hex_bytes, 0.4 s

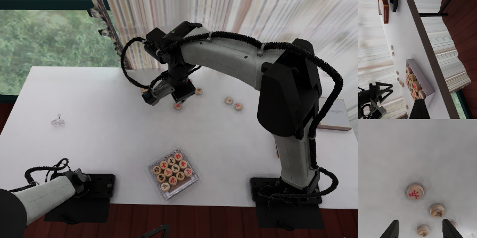R -10 545 330, -4 100 4, -49 -5 87, 48. L -41 550 -65, 60 46 65, -32 89 -33, 0. Camera 614, -1 91 41, 100 1 0

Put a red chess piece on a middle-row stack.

7FF7FB81380C7F780479E800800800800800800FFF
